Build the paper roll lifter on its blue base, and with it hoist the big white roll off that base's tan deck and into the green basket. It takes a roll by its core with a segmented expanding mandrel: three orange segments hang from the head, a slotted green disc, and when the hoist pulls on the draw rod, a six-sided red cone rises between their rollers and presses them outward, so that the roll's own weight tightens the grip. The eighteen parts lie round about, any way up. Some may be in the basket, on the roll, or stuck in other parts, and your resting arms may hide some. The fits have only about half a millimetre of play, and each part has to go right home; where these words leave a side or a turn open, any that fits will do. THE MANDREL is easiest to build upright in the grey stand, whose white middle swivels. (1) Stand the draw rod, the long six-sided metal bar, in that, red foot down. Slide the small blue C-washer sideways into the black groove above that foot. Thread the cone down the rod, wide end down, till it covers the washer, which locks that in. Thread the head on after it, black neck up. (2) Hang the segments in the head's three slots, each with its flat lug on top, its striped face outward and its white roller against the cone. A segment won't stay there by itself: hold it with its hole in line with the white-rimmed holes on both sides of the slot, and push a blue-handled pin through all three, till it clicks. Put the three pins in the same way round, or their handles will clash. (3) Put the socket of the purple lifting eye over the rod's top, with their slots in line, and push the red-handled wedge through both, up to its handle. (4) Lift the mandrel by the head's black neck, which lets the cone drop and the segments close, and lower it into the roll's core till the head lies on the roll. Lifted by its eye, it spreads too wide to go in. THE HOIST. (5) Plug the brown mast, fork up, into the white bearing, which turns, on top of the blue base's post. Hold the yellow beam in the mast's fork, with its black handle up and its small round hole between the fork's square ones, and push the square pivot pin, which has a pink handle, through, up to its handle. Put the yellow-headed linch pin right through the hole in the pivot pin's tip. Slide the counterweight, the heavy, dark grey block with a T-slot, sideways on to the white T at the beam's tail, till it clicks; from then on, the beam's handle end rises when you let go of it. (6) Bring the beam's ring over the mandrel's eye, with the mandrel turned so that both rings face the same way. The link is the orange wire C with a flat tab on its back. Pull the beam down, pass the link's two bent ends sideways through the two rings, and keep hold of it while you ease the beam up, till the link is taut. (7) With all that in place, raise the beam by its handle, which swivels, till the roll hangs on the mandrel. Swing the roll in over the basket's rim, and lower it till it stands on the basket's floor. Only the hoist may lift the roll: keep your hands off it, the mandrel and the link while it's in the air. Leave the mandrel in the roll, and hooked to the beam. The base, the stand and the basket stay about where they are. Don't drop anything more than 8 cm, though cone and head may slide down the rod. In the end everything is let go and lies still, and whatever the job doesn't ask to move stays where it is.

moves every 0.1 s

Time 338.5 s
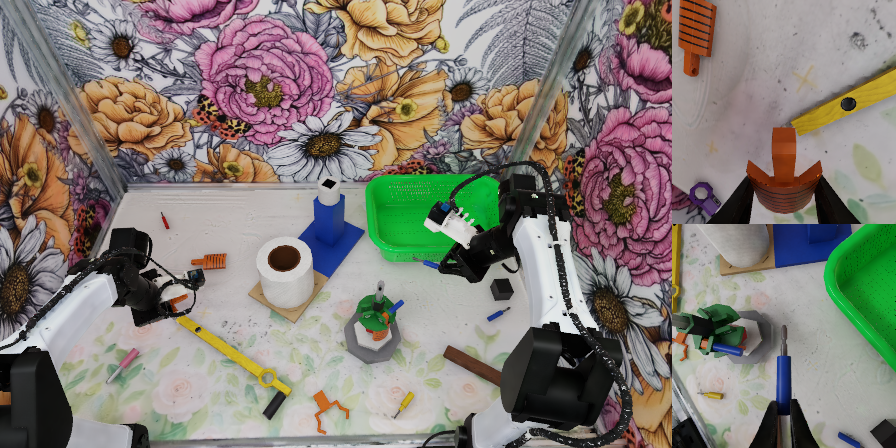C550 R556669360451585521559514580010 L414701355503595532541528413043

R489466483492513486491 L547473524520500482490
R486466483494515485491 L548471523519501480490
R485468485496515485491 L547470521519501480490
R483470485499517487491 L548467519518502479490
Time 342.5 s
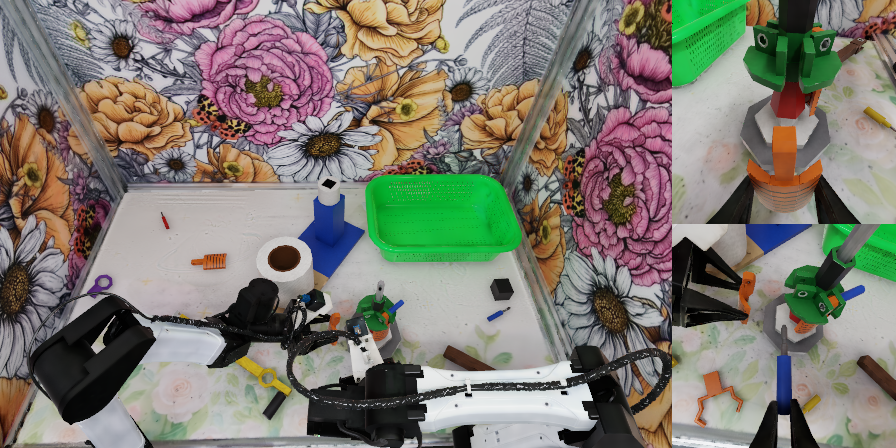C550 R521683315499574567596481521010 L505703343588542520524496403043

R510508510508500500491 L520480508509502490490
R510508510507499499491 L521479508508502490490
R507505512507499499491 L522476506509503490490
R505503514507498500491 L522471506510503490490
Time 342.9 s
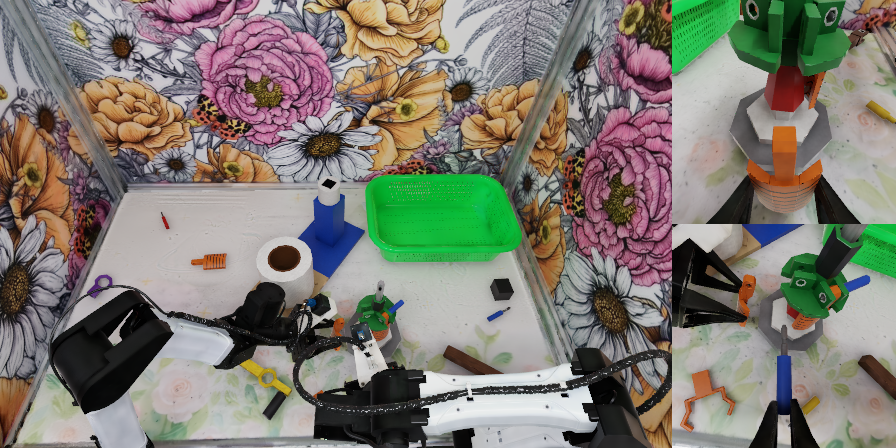C550 R523687316500574568595480522010 L507708342588544518522494403043

R504502515507498499491 L522470506510503489490
R506499515507499499491 L519470507510502490490
R506496515507500498491 L515470508510501490490
R508495515507501498491 L514468509510501489490
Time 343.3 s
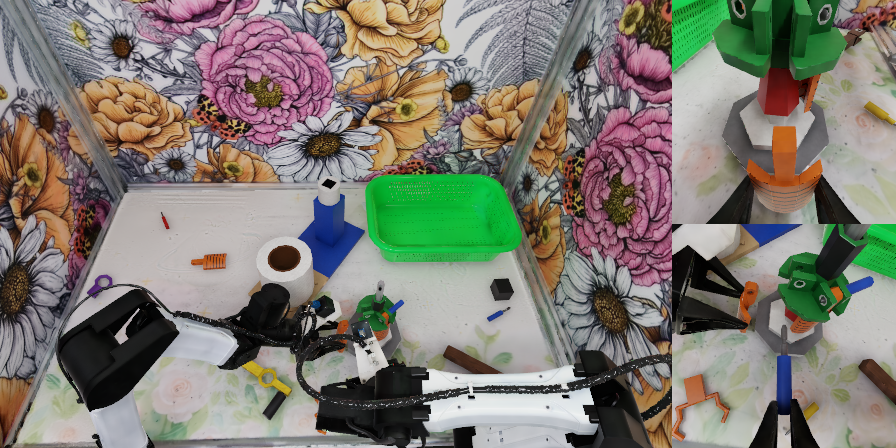C550 R524689317500573568595479523010 L508708341588544516521494402043

R509495516507502497491 L513467509510501489490
R508495514507501497491 L513467509510501489490
R507495512507501498491 L513467509509501490490
R506495510507500498491 L512469508509501490490
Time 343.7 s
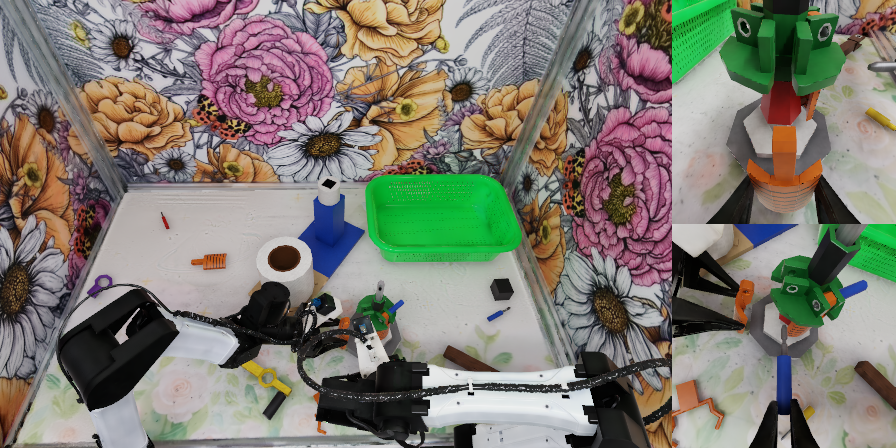C550 R525689319502573568595478521010 L510706343589541518521496402043

R505495509507500498491 L510475506507501492490
R505495509507500499491 L506482503505501494490
R505495509507500499491 L504487501504500496490
R505496507506501499491 L502490500502500497490
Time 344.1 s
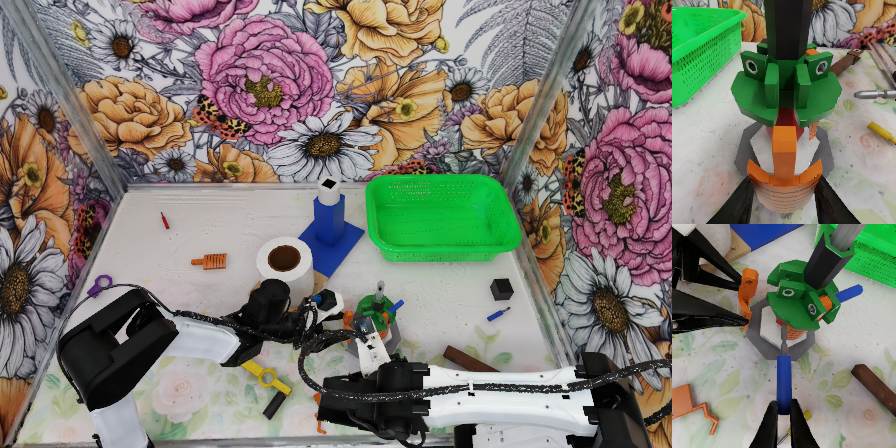C550 R526688320503571570595476521010 L512702344591536519520500402043

R503496505504500500491 L501493500
R501497503 L499495500
L499497500
L499498500
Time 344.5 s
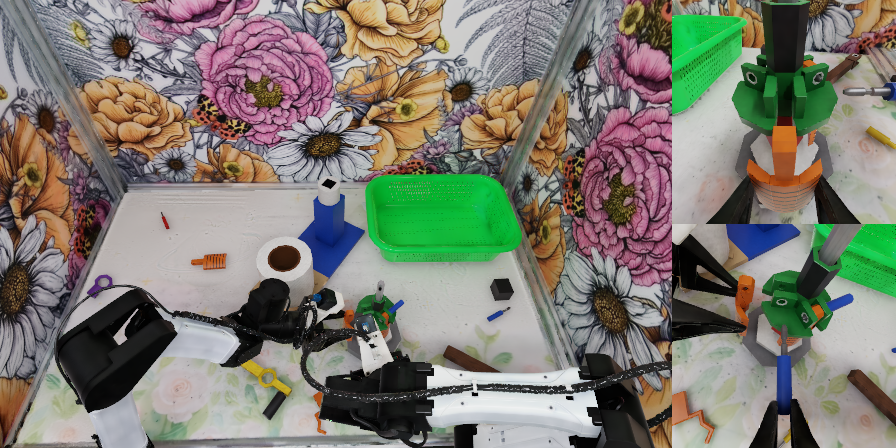C550 R526687322502569573595476520010 L512700344592534519520501402043

hold
L499502500
L499502500
L499502500
L499502500
L499502500
hold
L499502500
L499502500
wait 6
R498501501 L501501500
R495501503500500502491 L502501501
R495501504 L503501501500500500490
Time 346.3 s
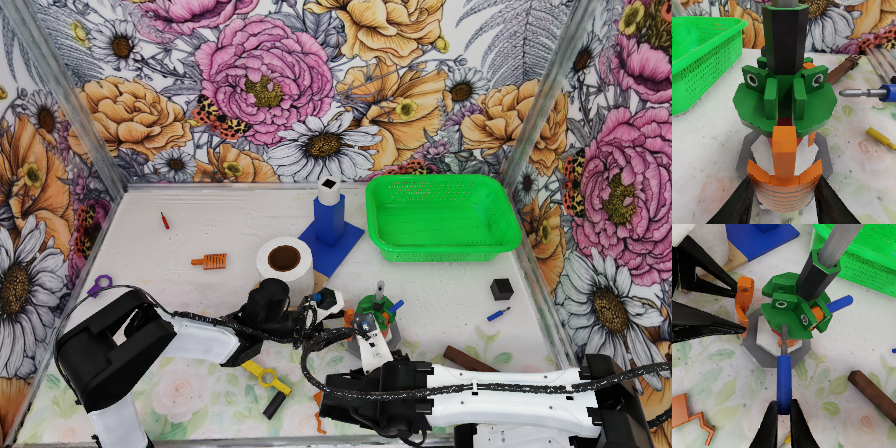C550 R526687322502569573595476519010 L512700344592534519520501402043

R495502504 L504501502
R498504504500499499491 L505501502
R500505503 L506501503
R500504502 L507502503
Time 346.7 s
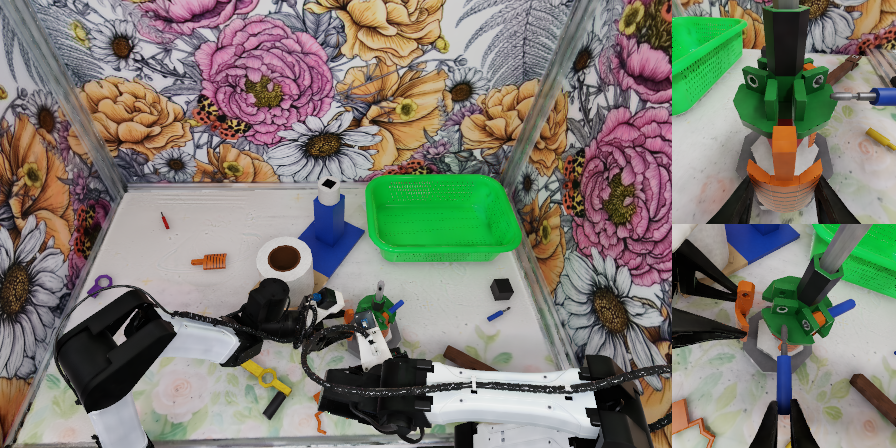C550 R526688324502568573595476519010 L512700344592534520521501402043

R499503500 L507502502
R498501500 L506504501
L505505501
L505505502
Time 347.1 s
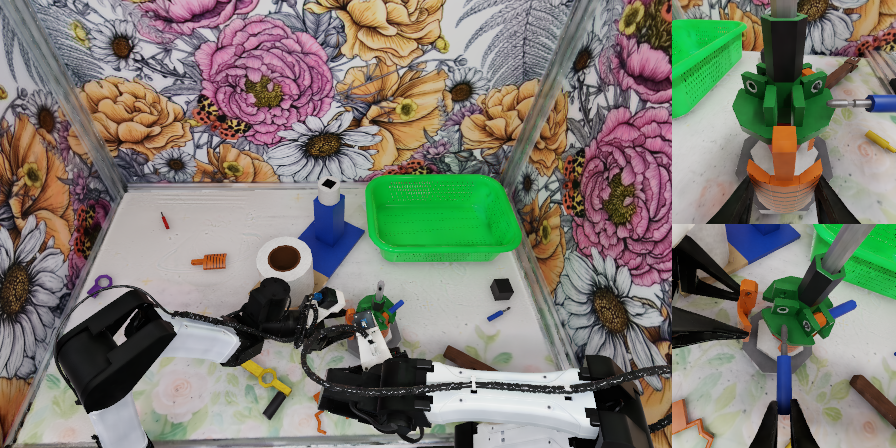C550 R525688324502568573595476520010 L513699344592533519520501402043

L505505502
L505505502
L504505503
L502504502
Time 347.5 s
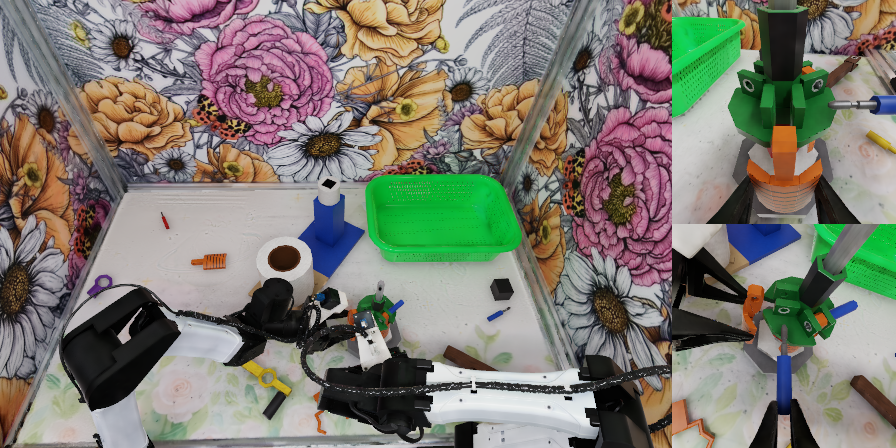C550 R525688324502568573595476520010 L514700344592534519520500402043

L500501502
hold
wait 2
R499501501 L502500501
R498500502 L504501502500499500490
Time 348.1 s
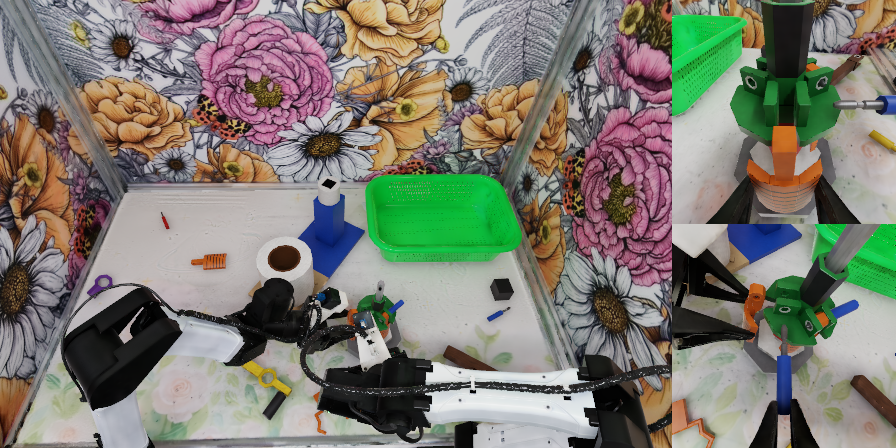C550 R525688324502568573595476520010 L514701345592534520521500402043

R498500503 L507501502
R499500503 L508500501
R499499503 L507499502
R499499503 L507499502
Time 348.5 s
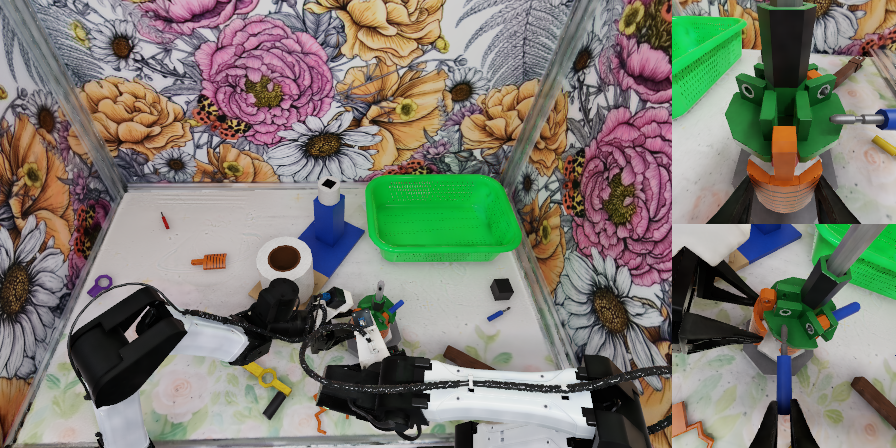C550 R525688325502569573595476520010 L517701345592534520521501402043

R499499503 L507500502
R499499503 L507501501
R499499503 L506502501
R500499502 L505502501
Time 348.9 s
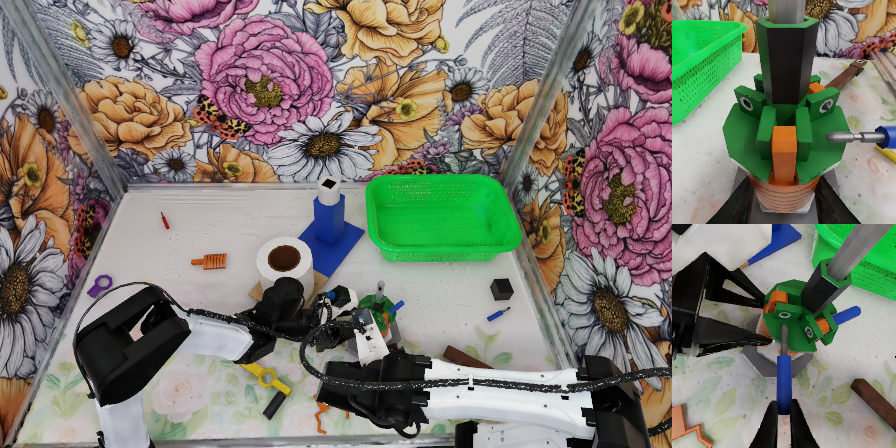C550 R525688325502569573595476520010 L519700346592533520521501402043

L505502501500500501490
L506502500
L504503500
L501504500
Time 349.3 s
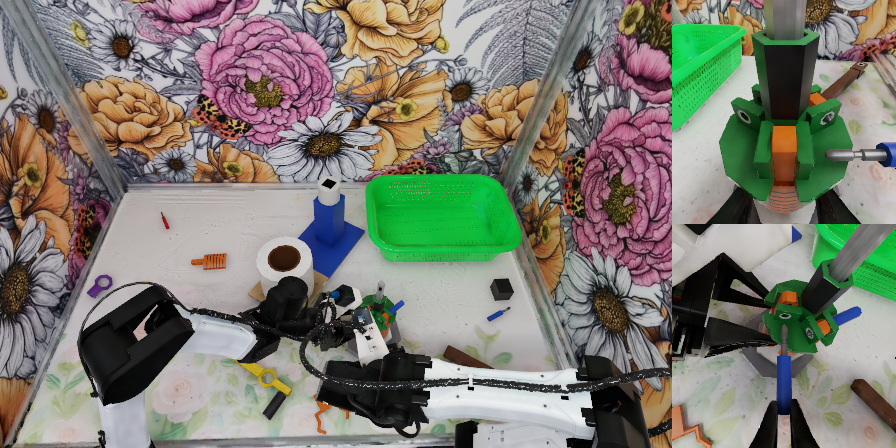C550 R525688326502569573595475520010 L521699346592533521521502402043

L499505500
L499505500
L499505499
L499505499
L499504499
L499503499
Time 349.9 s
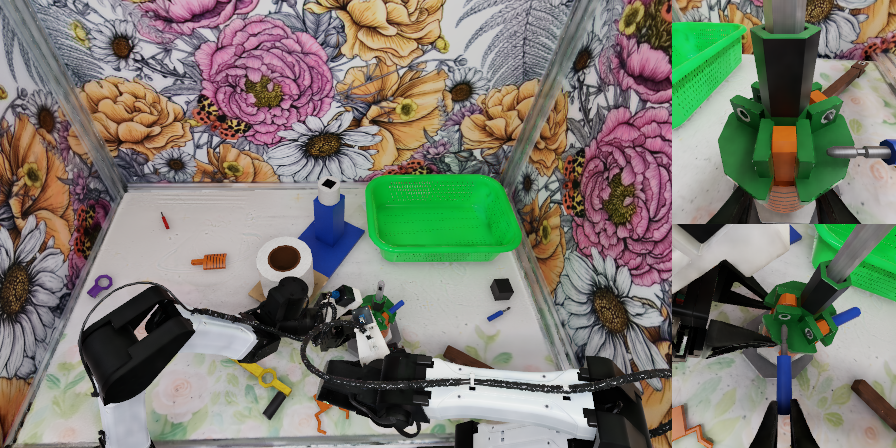C550 R525688326502569573595476520010 L521700346592533521521502402043

L499503499
hold
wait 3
R500500501500501500491 L499502501500502500490
R499500502 L498503503
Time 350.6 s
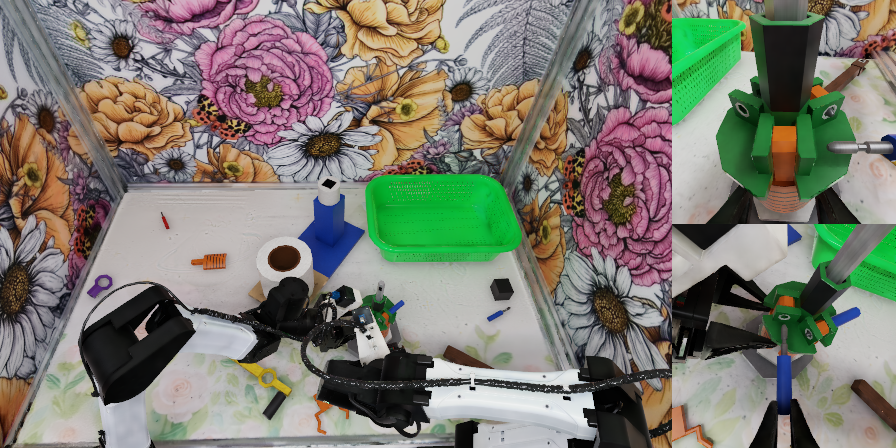C550 R525688326502569573595476520010 L521701346592535520521501402043

R498500503500502500491 L498503503
R498500503
R497500503500502500491 L499497502
R496499503 L499496502
